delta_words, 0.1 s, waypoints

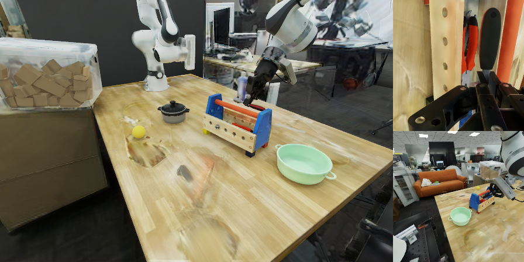R 196 276 714, -51 76 -40, -56 -64 -52, 10. Camera 426, -1 49 87, 100 1 0

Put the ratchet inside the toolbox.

R left 14 down 12 away 4 cw 1 tipleft 3 close 10
